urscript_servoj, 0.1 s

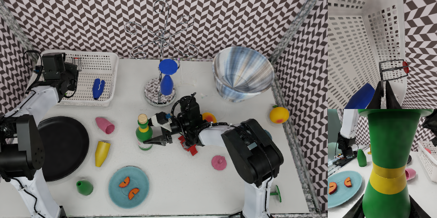R joints 28 119 58 35 -72 -27, 306 41 104, -20 97 -14, 98 20 4, 60. L joints 3 118 86 -6 1 -75, 575 338 116, 79 3 -61, 60 -22 77, 8. Camera -12 4 851, 49 -4 -87, -2 -100 3
servoj([0.4873, 2.0687, 1.0147, 0.6116, -1.2510, -0.4798]) # right
rq_move(93) # right
servoj([0.0595, 2.0582, 1.5075, -0.0963, 0.0211, -1.3089]) # left
rq_move(233) # left

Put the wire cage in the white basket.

rq_move(200) # right
servoj([0.0540, 2.0886, 1.4776, -0.0853, 0.0028, -1.3092]) # left
rq_move(182) # left
